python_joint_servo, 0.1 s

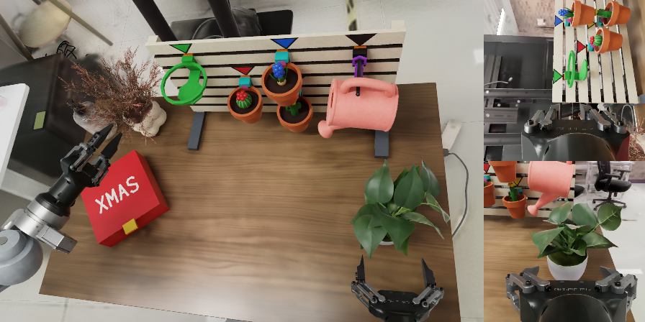R joints 49 -18 -166 137 37 17 52, 270 -268 122, 87 2 -49, 2 -100 1, 100. L joints -30 15 109 -124 24 4 -27, 456 276 285, 90 -44 -8, -9 1 -100, 34. Camera 162 -186 857, 36 28 -89, 11 -96 -26
right.servo_j([0.855, -0.314, -2.904, 2.397, 0.650, 0.299, 0.908])
right.gripper.move(0.100)
left.servo_j([-0.521, 0.260, 1.911, -2.171, 0.421, 0.076, -0.468])
left.gripper.move(0.034)

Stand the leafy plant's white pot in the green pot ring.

right.servo_j([0.880, -0.349, -2.907, 2.390, 0.664, 0.266, 0.881])
right.gripper.move(0.101)
